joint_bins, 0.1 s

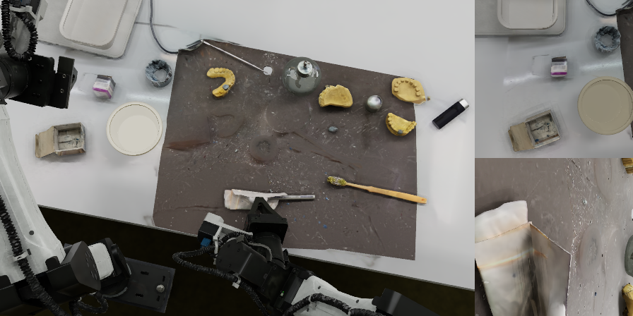R joints 74 78 14 15 44 -40, 183 -9 36, 80 26 -55, 57 -2 82, 9. L joints 34 81 102 -87 16 31, 261 339 310, 47 -1 -88, -2 -100 0, 94. Camera 4 -10 1101, 23 5 -97, 22 -98 0

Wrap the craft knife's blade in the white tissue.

128 128 128 128 128 128 9 128 128 128 128 128 128 255
